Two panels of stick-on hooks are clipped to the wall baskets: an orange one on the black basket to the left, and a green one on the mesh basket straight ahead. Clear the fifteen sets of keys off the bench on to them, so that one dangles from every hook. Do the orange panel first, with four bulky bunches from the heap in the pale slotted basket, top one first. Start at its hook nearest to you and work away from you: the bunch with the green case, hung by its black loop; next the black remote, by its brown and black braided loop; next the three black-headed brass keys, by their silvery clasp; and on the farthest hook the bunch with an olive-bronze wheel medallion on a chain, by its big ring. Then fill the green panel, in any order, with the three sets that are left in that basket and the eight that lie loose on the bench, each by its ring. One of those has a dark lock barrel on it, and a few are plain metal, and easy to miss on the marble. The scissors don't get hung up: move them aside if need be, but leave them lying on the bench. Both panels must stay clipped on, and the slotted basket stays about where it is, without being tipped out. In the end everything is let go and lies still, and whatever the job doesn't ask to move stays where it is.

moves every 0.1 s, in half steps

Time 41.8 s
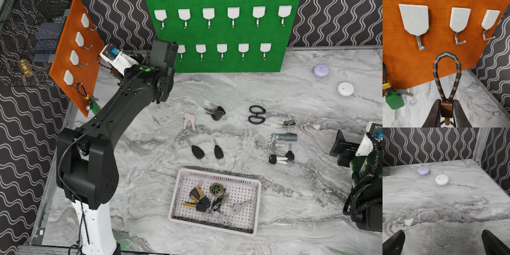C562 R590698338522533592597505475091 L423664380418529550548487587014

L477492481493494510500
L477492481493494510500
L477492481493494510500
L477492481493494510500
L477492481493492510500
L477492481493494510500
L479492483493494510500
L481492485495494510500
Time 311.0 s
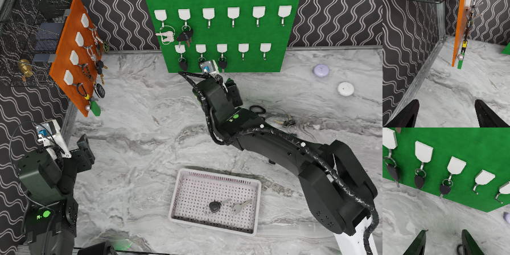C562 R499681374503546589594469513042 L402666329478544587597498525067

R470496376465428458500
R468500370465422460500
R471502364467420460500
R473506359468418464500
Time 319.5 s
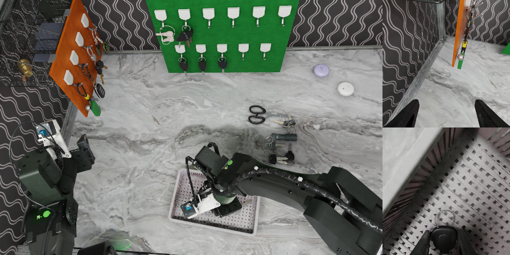C562 R489717294470594484458502591031 L402666329478544587597498525067

R506504496498500498494
R506504496498500498494
R506506496498500498495
R506504496498500498495
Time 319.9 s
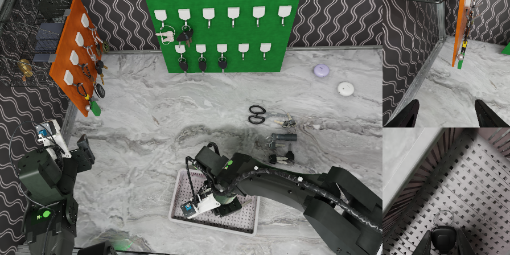C562 R489717294470594484458502591029 L402666329478544587597498525067

R506504496498500498507
R506504496
R506506496
R506506496
R506504496
R506504496
R506504496
R506504496
R506504496
R506504496
R506504496
R506504496
R506504496
R506504496
R504504498
R504504498
R504504498
R504504498
R504504498
R498472504504500506500
R491438513511500513500
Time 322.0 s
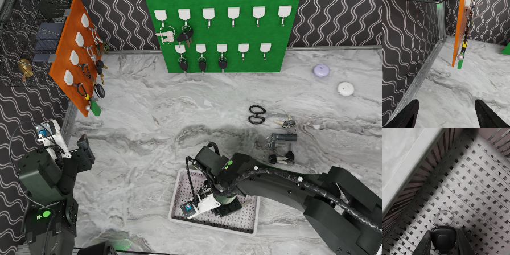C562 R489717294470594484458503591029 L402666329478544587597498525067

R487406519517500523500
R480374525524500531500
R481356541530508534500
R485358551532516534500
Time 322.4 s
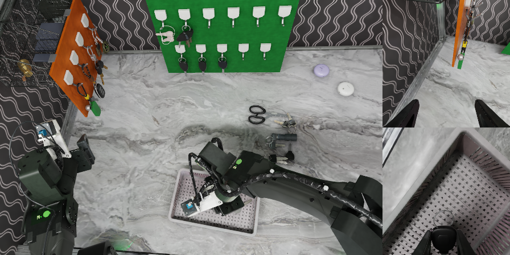C562 R488705295462592490459493591029 L402666329478544587597498525067

R503380580534540524500
R521398611535562518500
R530410630537578516500
R533412640541584517500
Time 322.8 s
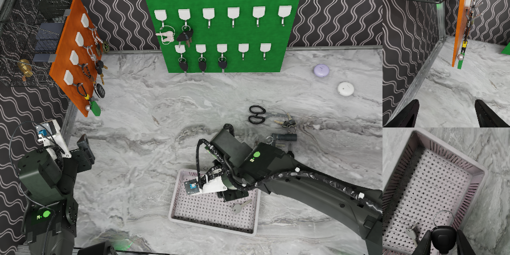C562 R492696306459591510483481597029 L402666329478544587597498525067

R533408642543586521500
R531402644544588525500
R533400646546588531500
R533396646548590535500
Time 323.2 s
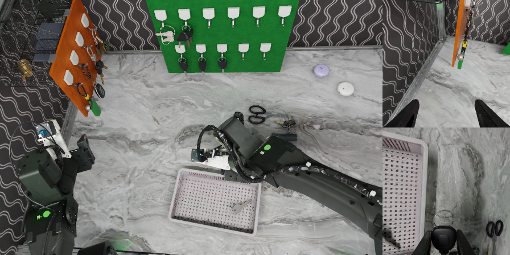C562 R498693320466588533515471594029 L402666329478544587597498525067

R533392646551588541500
R533390644553588543500
R535394644553588547500
R537398642555588547500
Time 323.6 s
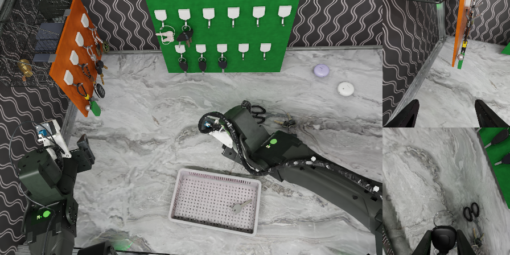C562 R505687338476576560556460573029 L402666329478544587597498525067

R537404642555586549500
R539406642555586551500
R539398644560584556500
R539384646566584560500
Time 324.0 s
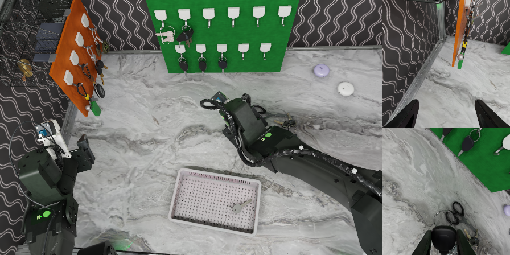C562 R511688354493565576582461542029 L402666329478544587597498525067

R539378642568580560500
R539378638568578560500
R534390632561564550500
R532402628553550543500
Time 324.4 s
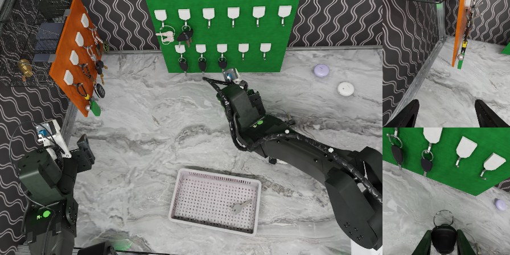C562 R514686369507552585595470511029 L402666329478544587597498525067

R527416619544536533500
R523426613538526526500
R516432595533518520500
R509436584531514518500
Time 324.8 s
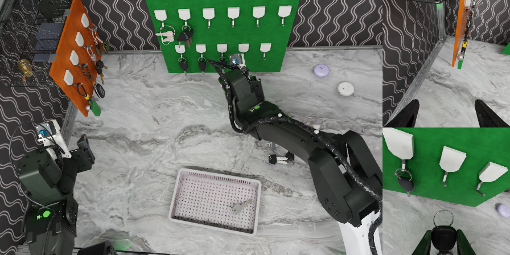C562 R517688383513547587597475499029 L402666329478544587597498525067

R506430558531510516500
R501420544531508516500
R500412534531506516500
R500408532529506516500
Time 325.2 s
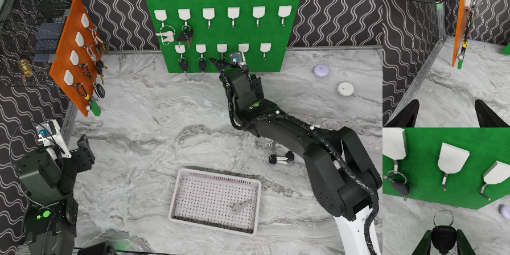C562 R518690387514547587597476497029 L402666329478544587597498525067

R500410530529508516500
R502412530529508514500
R502412530529508514500
R502412530529508514500
R502412530529508514500
R502412530529508514500
R502412530529508514500
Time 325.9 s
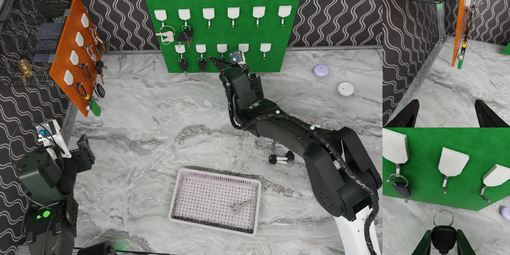C562 R517689387513545588597477497029 L402666329478544587597498525067

R504418528527508512500
R507434520521508511500
R509454511514506507500
R506466506510504505500
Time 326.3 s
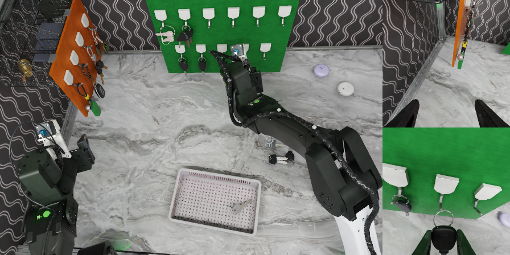C562 R517684390514540591598480494029 L402666329478544587597498525067

R504466506510504505500
R504468506510504505500
R504468506510504505500
R504468506510504505500
R504468504508504503500
R504470504508504503500
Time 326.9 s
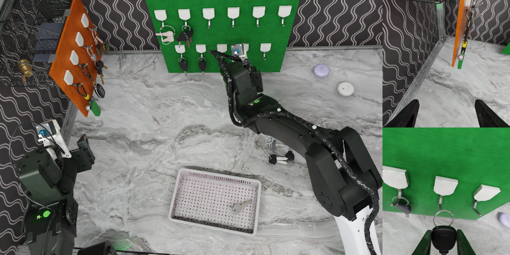C562 R517683390514539591598481493029 L402666329478544587597498525067

R504472504508502503500
R504472504508502503500
R504474504506502504500
R504476502506502504500
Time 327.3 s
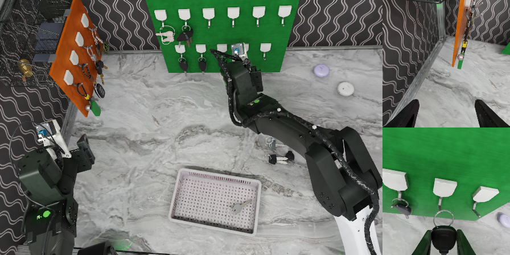C562 R517682390514539591598481493029 L402666329478544587597498525067

R504476502506502504500
R502480506506502504500
R503484510506502504500
R501488514506502504500
R501494516506502504500
R501502516
R501510512
